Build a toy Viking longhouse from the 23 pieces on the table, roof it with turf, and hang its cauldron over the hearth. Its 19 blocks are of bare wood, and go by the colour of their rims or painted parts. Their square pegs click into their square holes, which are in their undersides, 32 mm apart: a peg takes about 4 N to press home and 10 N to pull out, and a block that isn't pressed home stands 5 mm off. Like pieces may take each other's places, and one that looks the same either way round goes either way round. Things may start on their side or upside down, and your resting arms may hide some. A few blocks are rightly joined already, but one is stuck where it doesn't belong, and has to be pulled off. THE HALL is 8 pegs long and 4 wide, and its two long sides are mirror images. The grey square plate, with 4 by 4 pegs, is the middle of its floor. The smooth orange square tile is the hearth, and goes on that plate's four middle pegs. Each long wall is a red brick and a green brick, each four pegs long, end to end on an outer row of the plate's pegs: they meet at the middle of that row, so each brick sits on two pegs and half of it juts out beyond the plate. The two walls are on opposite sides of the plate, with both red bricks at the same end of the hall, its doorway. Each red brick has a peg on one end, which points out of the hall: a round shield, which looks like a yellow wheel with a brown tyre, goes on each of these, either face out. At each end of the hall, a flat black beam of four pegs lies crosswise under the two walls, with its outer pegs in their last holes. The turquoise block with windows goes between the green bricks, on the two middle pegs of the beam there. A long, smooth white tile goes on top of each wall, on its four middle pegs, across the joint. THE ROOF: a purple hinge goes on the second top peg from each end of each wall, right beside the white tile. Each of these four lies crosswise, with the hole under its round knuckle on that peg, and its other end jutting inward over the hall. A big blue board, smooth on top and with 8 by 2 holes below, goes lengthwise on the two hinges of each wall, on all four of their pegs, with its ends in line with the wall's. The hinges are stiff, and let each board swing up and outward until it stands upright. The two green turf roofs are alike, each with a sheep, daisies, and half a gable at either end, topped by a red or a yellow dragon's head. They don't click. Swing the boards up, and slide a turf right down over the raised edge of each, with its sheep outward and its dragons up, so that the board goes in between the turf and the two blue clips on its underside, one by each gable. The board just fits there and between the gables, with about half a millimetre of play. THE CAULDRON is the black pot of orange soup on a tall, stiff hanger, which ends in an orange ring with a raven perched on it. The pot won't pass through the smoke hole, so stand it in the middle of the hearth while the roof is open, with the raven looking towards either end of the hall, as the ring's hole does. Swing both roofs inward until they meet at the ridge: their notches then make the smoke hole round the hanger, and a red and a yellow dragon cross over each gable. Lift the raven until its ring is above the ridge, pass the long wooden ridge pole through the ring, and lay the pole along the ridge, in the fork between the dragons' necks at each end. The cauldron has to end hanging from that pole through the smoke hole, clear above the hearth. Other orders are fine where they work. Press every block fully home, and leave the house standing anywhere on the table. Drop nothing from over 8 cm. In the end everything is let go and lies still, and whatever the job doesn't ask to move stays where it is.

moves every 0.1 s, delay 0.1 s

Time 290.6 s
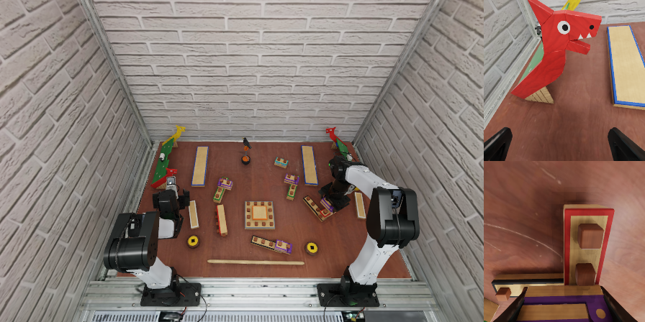C551 R595715364501600497550497413063 L425709380473543586596520521093

R498447501502498500490
R491447498502487500490
R484449493502476500490
R475459488502460500490
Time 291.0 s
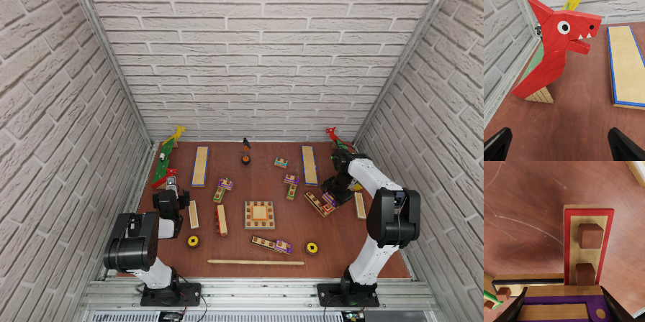C551 R595705365501600496554497416063 L425709380473543586596520521093

R466468485502447500490
R463474485503438500490
R464478485504435501490
R466480483504433501490
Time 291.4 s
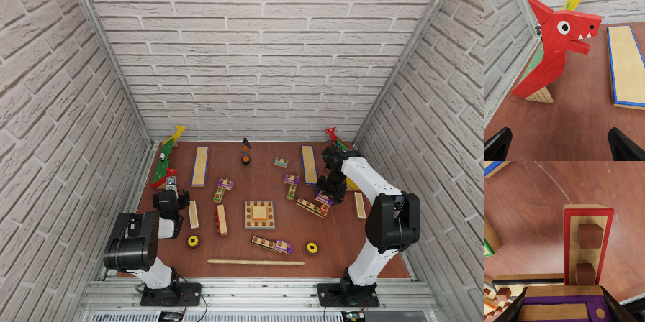C551 R584699362501600497587498451063 L425709380473543586596520521093

R467483481503432500490
R467483480503432500490
R468484480503431500490
R467484486504431500490
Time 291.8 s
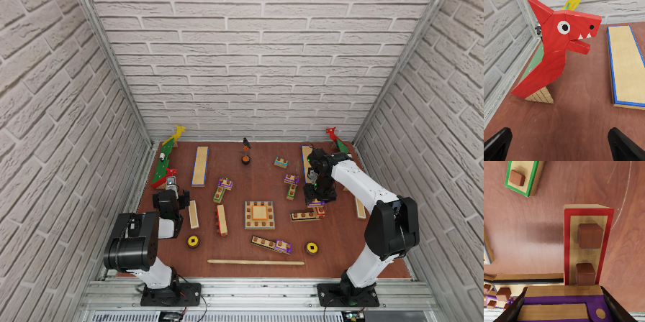C551 R572698357501600498599499515063 L425709380473543586596520521093

R465485493504431500490
R456490510504431500490
R448493526504431500490
R442502536504435501490
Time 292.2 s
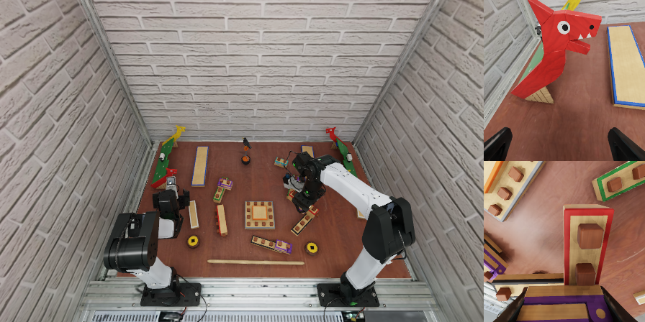C551 R560697355501600498567500574063 L425709380473543586596520521093

R441509535504438501490
R454513524504451501490
R464513517504463501490
R480509510504478501490
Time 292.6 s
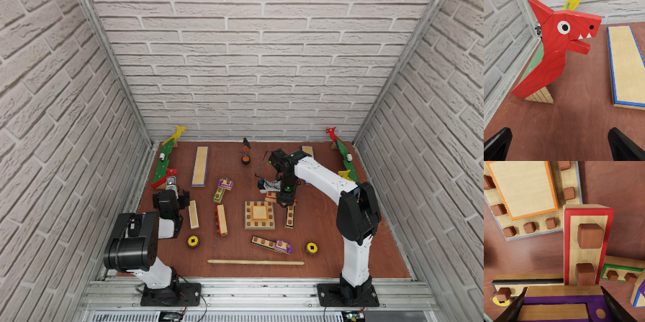C551 R544704365502600499517501599063 L425709380473543586596520521093

R488505509505487502490
R492499508505493502490
R494498504504496502490
R495497501503498501490
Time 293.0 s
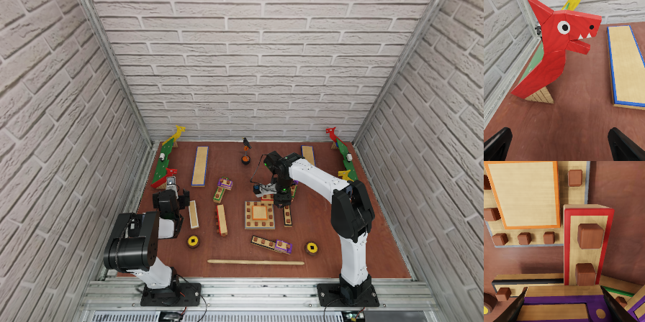C551 R541708367501600501504499600063 L425709380473543586596520521093

R496496499
R496494499
R496493499
R496494499
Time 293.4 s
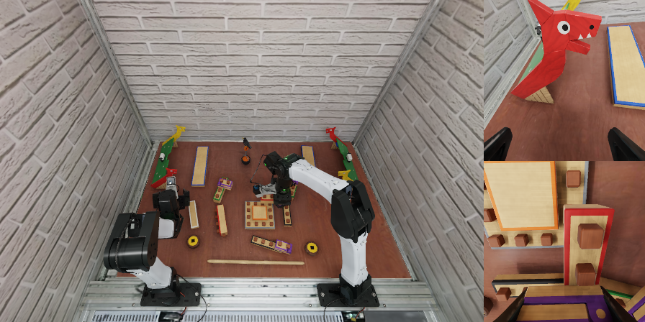C551 R541709367501600502503498600063 L425709380473543586596520521093

R496493498
R497494499
R497494499
R497494499
R497494499
R497494499
R497494499
R498494499
R499494500
R500494500
R500494500
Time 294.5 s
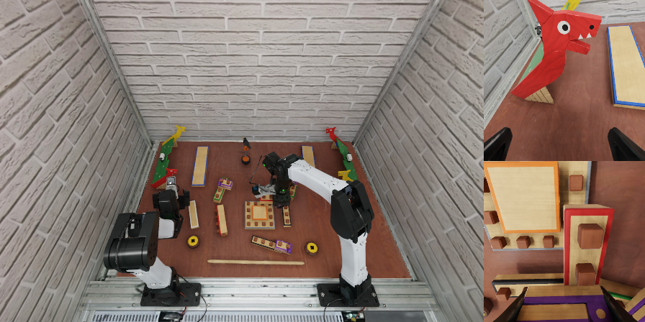C551 R540709367501600502502498600063 L425709380473543586596520521093

R500494500
R500494500
R500494500
R500494500
R500494500
R500495500
R500497500
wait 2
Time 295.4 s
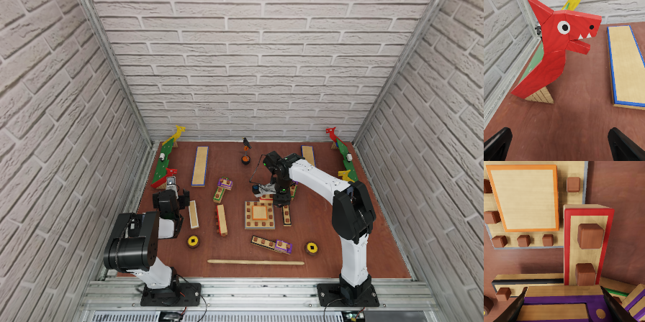C551 R540707367500600504502496600063 L425709380473543586596520521093

hold
R500501499
R500502499
R500505499
R500507498499499500490
R500509499
R499509500
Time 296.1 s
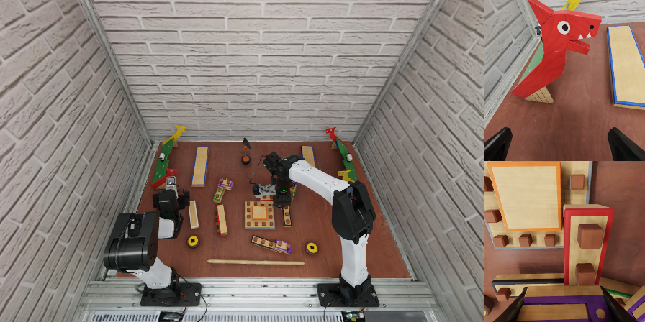C551 R540709366501600502502498600063 L425709380473543586596520521093

R498509501
R498509502
R498507502
R498506502
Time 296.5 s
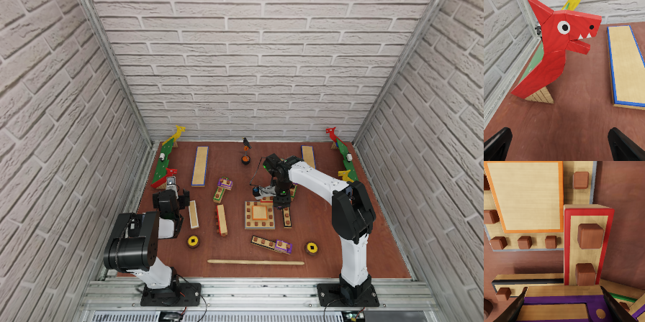C551 R540710366501600503502497600063 L425709380473543586596520521093

R498505501
R498504501
R499504501
R499504501
R499504501
R500504501
R500504501
R500503501
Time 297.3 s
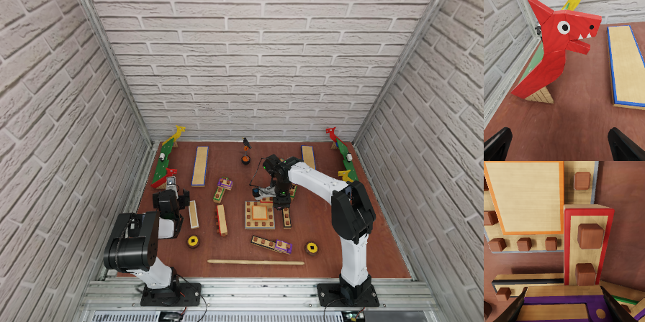C551 R540711366501600503502497600063 L425709380473543586596520521093

R500503501
R500503501
R500503501
R500502501
R500503501
R500503501
R500502501
R500502501
R500503501
R500502501
R500502501
R500502501
R500503501
R500502501
R500502501
R500502501
R500502501
R500503501
R500503501
R499503502
R499504502
R499504502
R499504502
R499504502
R499504502
R499504502
R499505501
R499505501
R499505501
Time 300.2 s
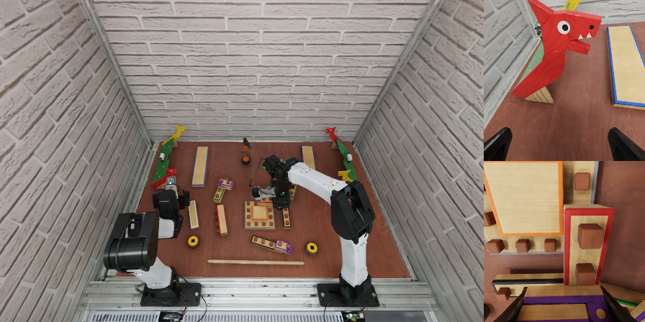C551 R540712366501600503501497600063 L425709380473543586596520521093

R499505501
R500506500
R500507500
R500508499
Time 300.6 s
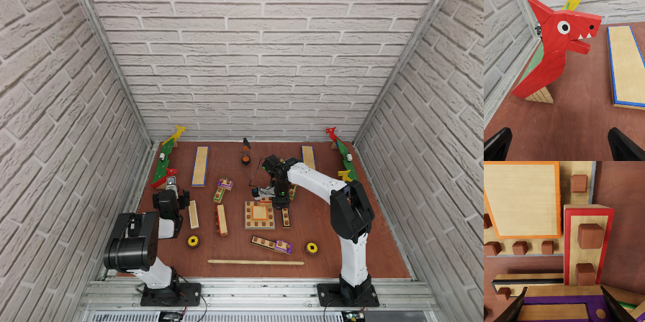C551 R539712367500600504501496600063 L425709380473543586596520521093

R501508498
R502508497
R502508497
R502508497
R502508497
R502508497
R502508497
R502508497
R502508497
R502508497
R502506497
R502505497
R502502497
R502498497
R502495497
R502491497
R501490498
R501489498
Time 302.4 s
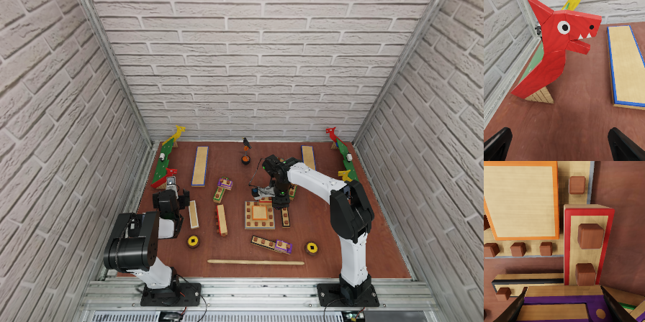C551 R539712367500600504501496600063 L425709380473543586596520521093

R500489499
R500489500
R499489501
R499490502
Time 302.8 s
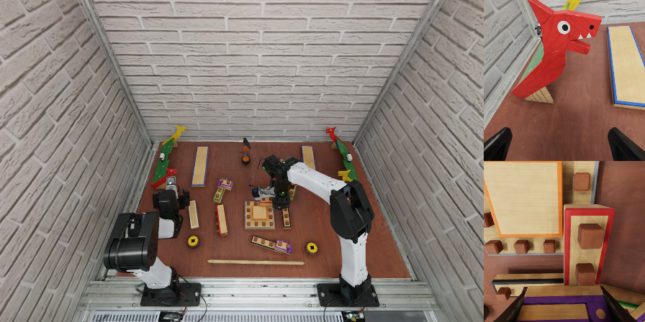C551 R540712366501600502501497600063 L425709380473543586596520521093

R499490502
R499490502
R499490502
R499490502
R499490502
R499490502
R499491502
R499492502
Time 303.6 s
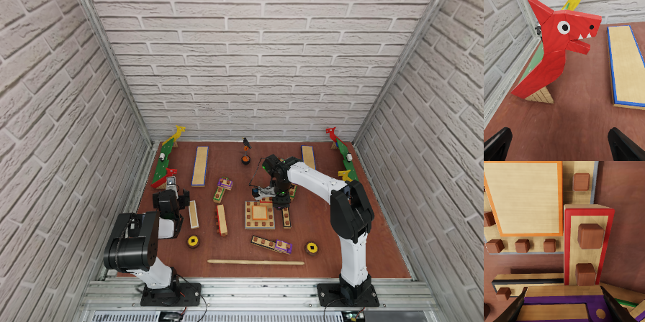C551 R540711367501600503501497600063 L425709380473543586596520521093

R500495500
R500496499
R500497500
R500497500
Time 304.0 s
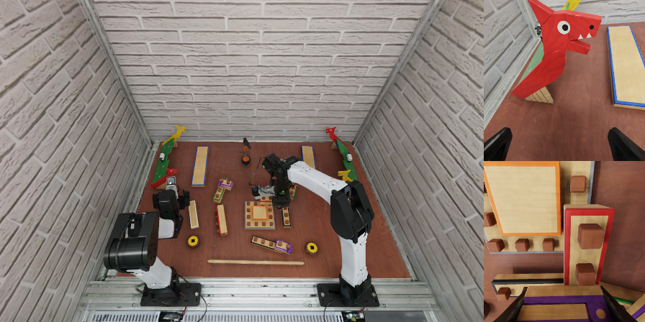C551 R540711367501600503501497600063 L425709380473543586596520521093

R500498500
R500499500
R500500500
R500501500
R500502500
R500502500
R500502500
R500502500
R500502499
R500502499
R501502499
R501502498
R501502498
R501502498
R501502498
R501502498
R501502498
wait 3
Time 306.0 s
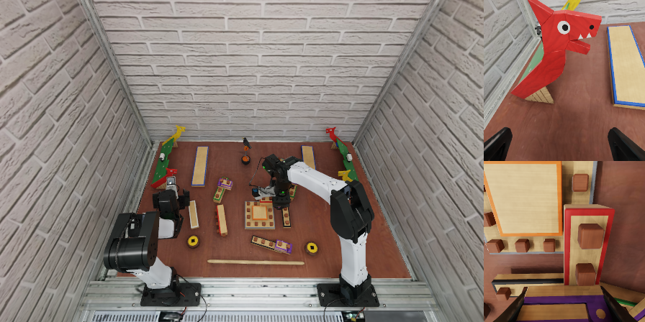C551 R540711367501600502501498600063 L425709380473543586596520521093

hold
hold
hold
hold
hold
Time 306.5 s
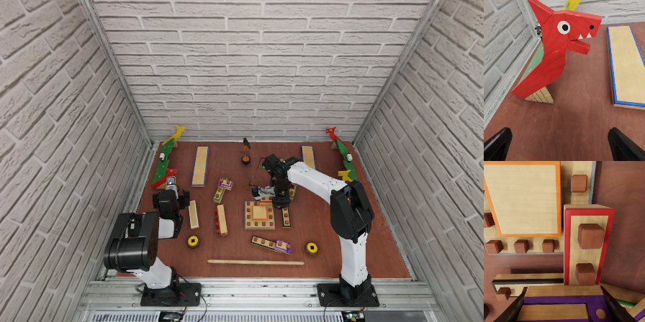C551 R540711367501600503501497600063 L425709380473543586596520521093

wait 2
R500500500
R500501500
R499502500
R499503500
R499503500
R499504500
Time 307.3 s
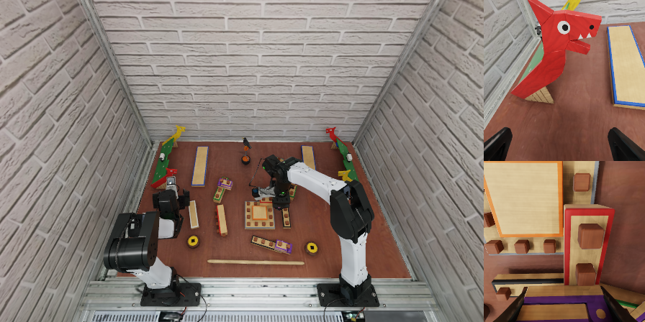C551 R540712366501600503501497600063 L425709380473543586596520521093

R499503501
R499503501
R500504501
R500504500
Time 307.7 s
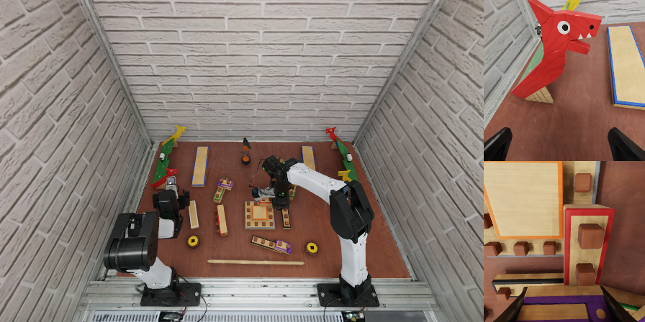C551 R540713366501600503501497600063 L425709380473543586596520521093

R500503501
R499502501
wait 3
R502504498499500499490
R504507496498500498490
R508513491495500496490
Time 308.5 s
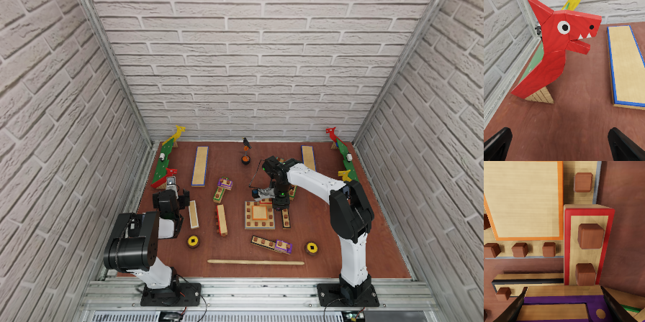C551 R540714366501600503501497600063 L425709380473543586596520521093

R512519486492500493490
R518527480489500490490
R523534474486500488490
R527540469483499485490
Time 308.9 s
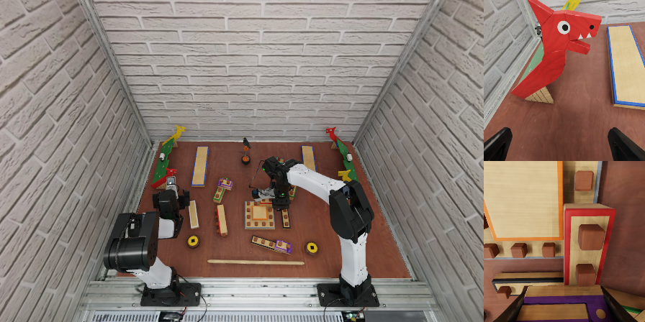C551 R540714366501600503501497600063 L425709380473543586596520521093

R532545464481499483490
R533545462479499482490
R535547460478499481490
R534546461479499481490
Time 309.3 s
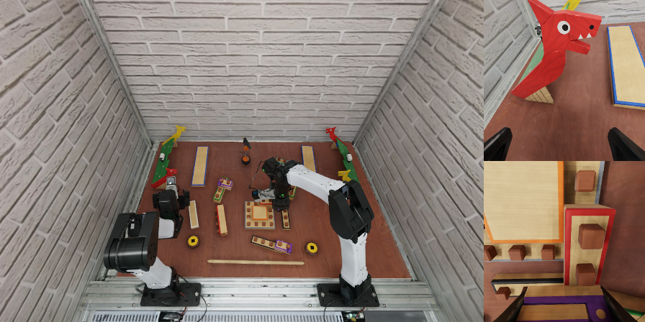C551 R540715366501600503501497600063 L425709380473543586596520521093

R535546460479499481490
R534545461479499481490
R534545462479499482490
R531542465481500483490
R528538468482500485490
R522530475486500488490
R515522481489500492490
R509514488493500495490
R503506495497500499490
R500503498498500500490
R498500500499500502490
R499500501499500501515
R499500501500500501515
R499500501500500501514
hold
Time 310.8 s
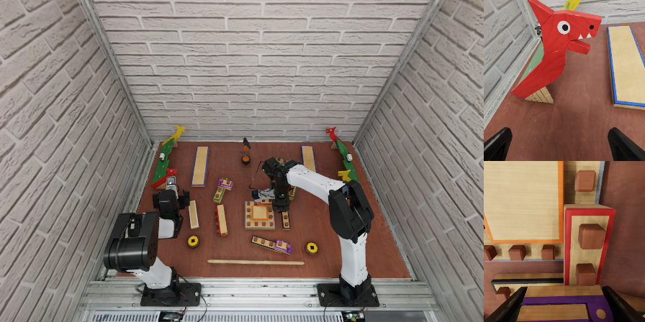C551 R540715366501600503501497600076 L425709380473543586596520521093

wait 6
R499496500
R499492500
R499479500
R499467500
R494454500502503500500
R490447497504506498500
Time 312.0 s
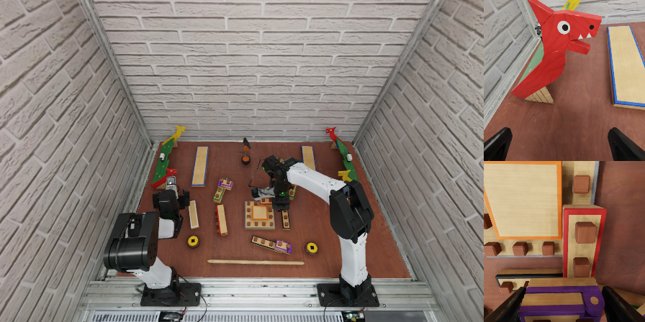C551 R539711367501600503501497600076 L425709380473543586596520521093

R474456493512517497500
R461469489520527495500
R447486483528538499486
R437494485536547505486
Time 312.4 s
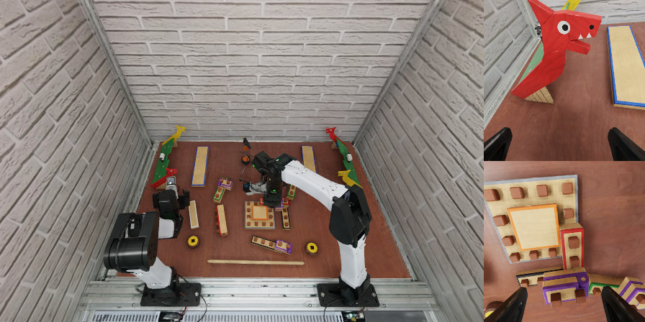C551 R528701364503599514512486598074 L425709380473543586596520521093

R433495485541552517492
R433493484544555526500
R436489479542554537500
R436482475542552546500
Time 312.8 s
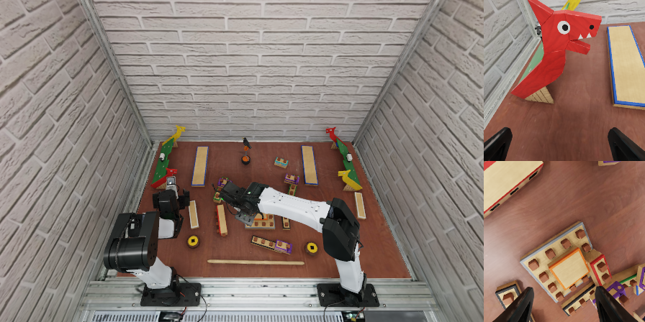C551 R506701351504590543550460577063 L425709380473543586596520521093

R442484469536547552500
R447483465533543557500
R459499473526536551500
R469512482520529544500
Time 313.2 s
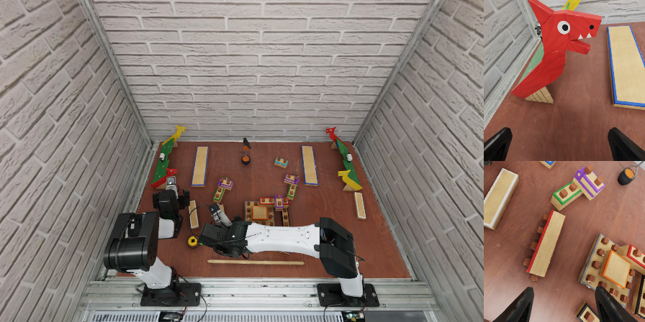C551 R487699335489571569587473541063 L425709380473543586596520521093

R483527500515522531500
R492533512511516520500
R495524518509511513500
R495514519508508510500
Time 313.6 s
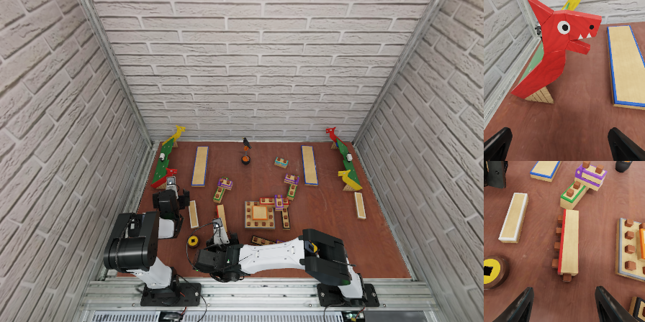C551 R482709330484561577597494524063 L425709380473543586596520521093

R496505517507506507500
R498502515507505505500
R501502511506505502500
R503503510506504501500
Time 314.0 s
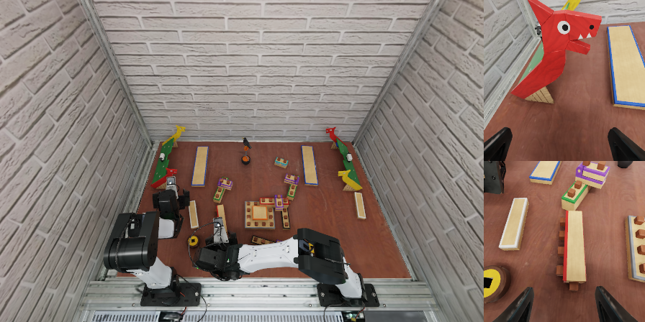C551 R480711333482559579598501522063 L425709380473543586596520521093

R504503509506504500500
R504503509506504500500
R504502509506504499500
R505502509506504499500
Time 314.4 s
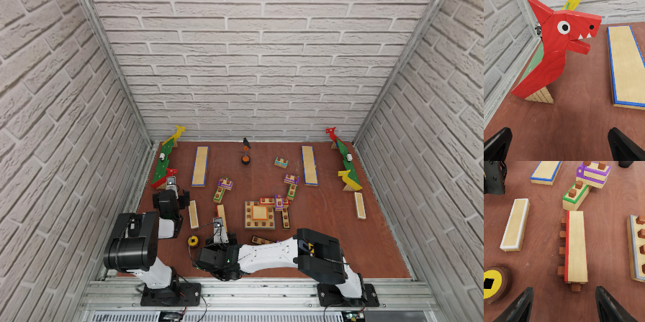C551 R479711333482559579598502522063 L425709380473543586596520521093

R505502509506504499500
R505502509506504499500
R505502509506504499500
R505503509506504499500
R505503509506504499500
R505502508505504499500
R504501507504503499500
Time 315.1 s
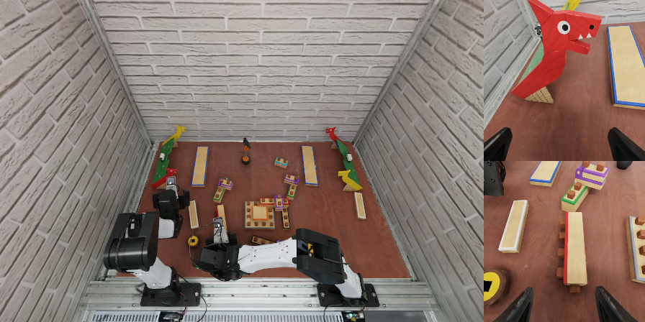C551 R480711333482558580598501521063 L425709380473543586596520521093

R504500507504503499500
R503500507504503499500
R503501506504503499500
R503501506504503499500
R503500506504503499500
R503500506504503500500
R503500506504503500500
R503500506504503500500
R503500506504503500500
R503500506504503499500
R503501505503503499500
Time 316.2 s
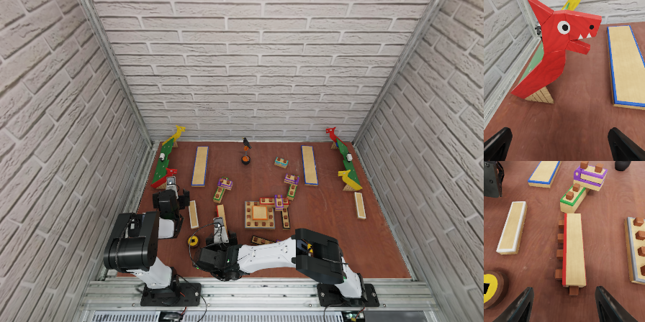C551 R480711334483557581598501520063 L425709380473543586596520521093

R502501504
R501499503
R501498502
R500498502
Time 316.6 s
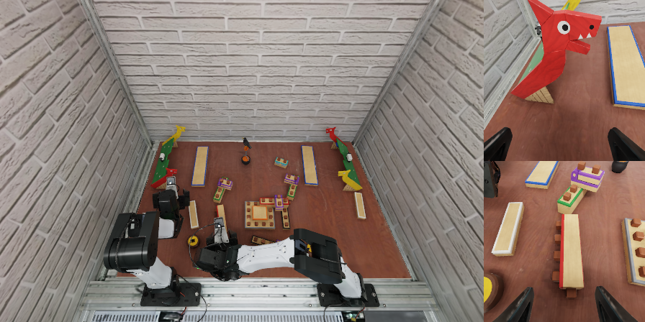C551 R480712334485556582598499519063 L425709380473543586596520521093

R500503505
R500508509
R500515513
R500519515
R499520513
R497515509501500500500
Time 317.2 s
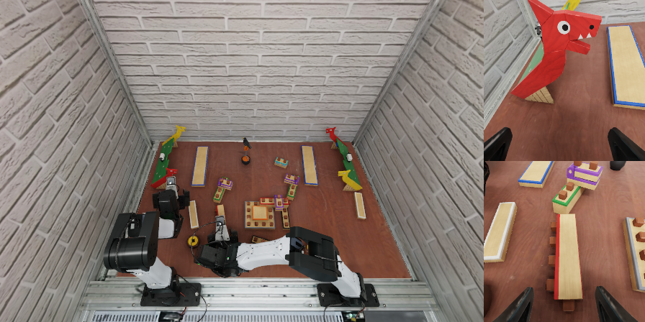C551 R481716338486555582599499517063 L425709380473543586596520521093

R496512506
R495509505
R496509505
R498510506
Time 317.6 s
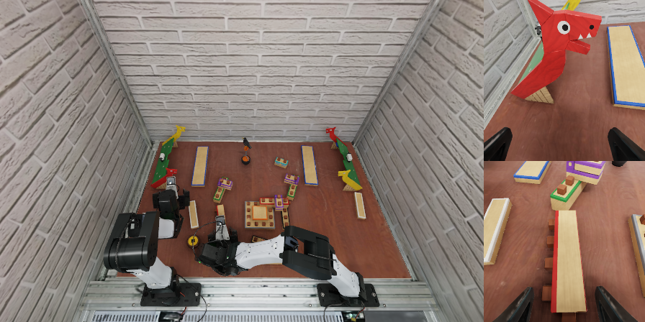C551 R481720340487554583599499516063 L425709380473543586596520521093

R498510505
R498509504
R498509503
R498507502
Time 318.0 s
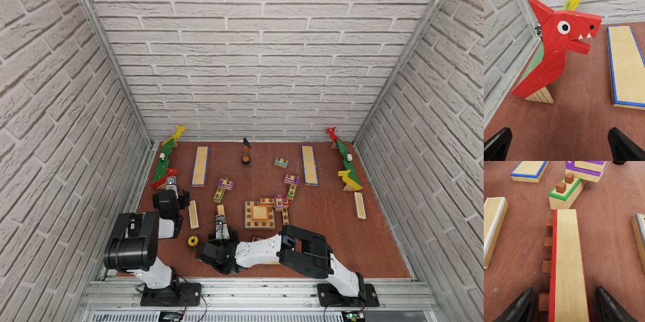C551 R480722342487554583599500516063 L425709380473543586596520521093

R498505501
R498504500
R499504499
R499504499
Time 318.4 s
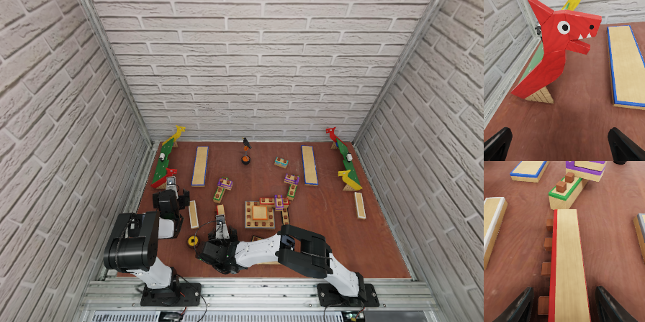C551 R480723343487554583599500516063 L425709380473543586596520521093

R499504499
R499504499
R499504499
R499504499499499500460
R499504499499499500460
R499503499499499500460
R499502499499499500460
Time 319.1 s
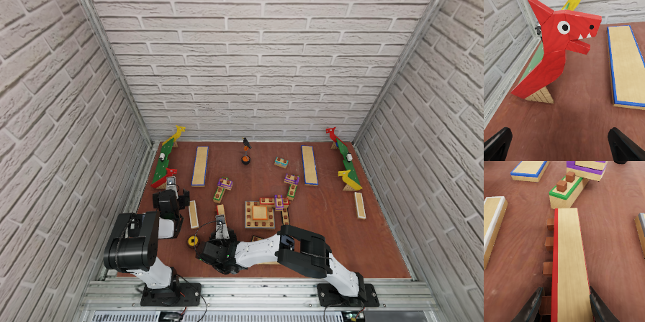C551 R480723343486553583599500516042 L425709380473543586596520521093

R499502499499499500460
R499502499499499500460
R500502499
R500502499
R500502499
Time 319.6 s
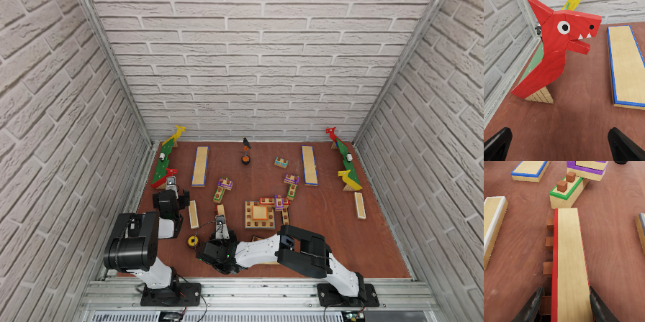C551 R480723343486553584599500517042 L425709380473543586596520521093

R500502499
R500502499
R500502499
R500502499
R500502499
R500502499
R500502499
R500502499
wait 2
R500502499
hold
R500498500 L506495503498504501483
R500494500 L511489506496508503483
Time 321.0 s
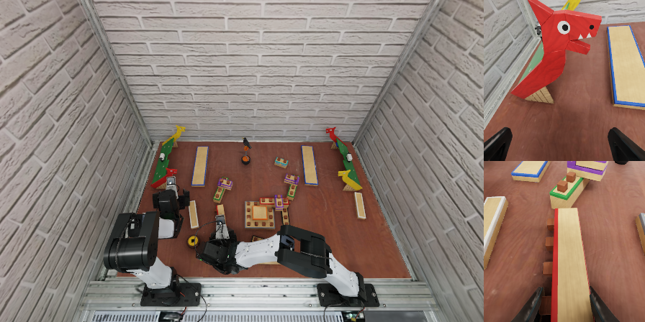C551 R480723343486553584599500517042 L425709380473543586596520520089

R500484500 L525471509492519507490
R500475500 L537453511490528510500
R500461499 L549441498488536511500
R499450499 L555445482484540512500
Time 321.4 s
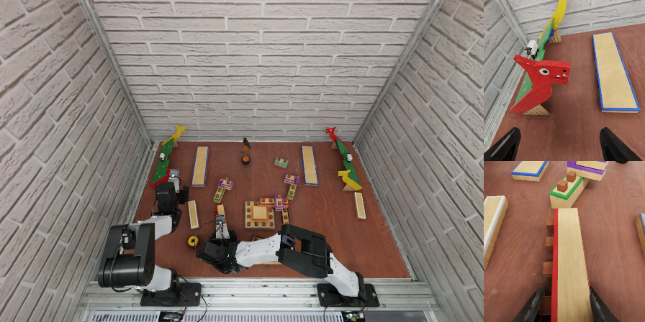C551 R480723343486555582598499517042 L430697383483544588596527506076

R501437505498501501490 L556459460480541513500
R501424513497501503490 L555469448479542513500
R514418527488500506490 L559486448480546513500
R528419537480499507490 L562496453482550512500
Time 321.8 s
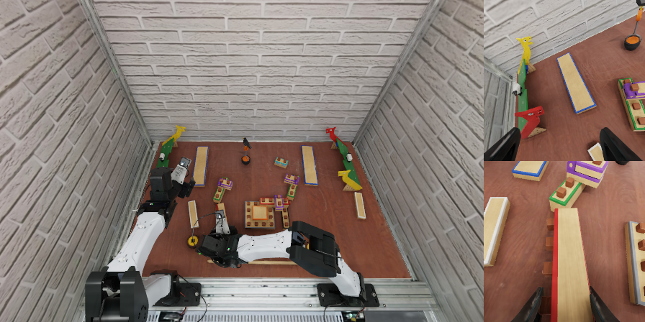C551 R482714343487563577598497520042 L445675377509549586587538469076

R547427537471495509490 L570508464486557511500
R556434531465491512490 L575512472490562509500
R560438511463486518490 L578510475497566504500
R557438494463483523490 L578503474502568499500
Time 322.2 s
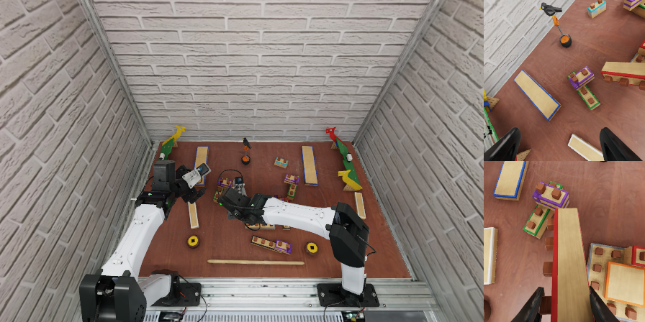C551 R499696358481582554598512516042 L464675370543562565554540426076

R548434478468481529490 L576492470509568492500
R542433468473481532490 L574483468514567486500
R526441466482483528490 L568479467516561480500
R515452468488486523490 L562477468516555476500
